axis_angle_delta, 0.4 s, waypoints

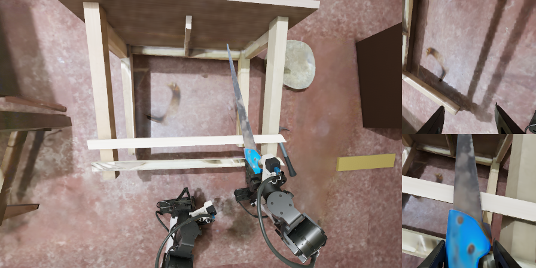R 308 -87 408, 70 6 -71, 12 -99 3, 55. L 169 153 282, 53 -22 -82, -84 -21 -49, 57. Camera 463 147 944, -8 -11 -99, -11 -99 12

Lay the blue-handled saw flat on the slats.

right position: -0.4 -0.2 -1.2; rotation: 0.79 -0.40 -0.47 1.4; gripper: 1.4
left position: 0.0 0.0 0.0; gripper: 5.8
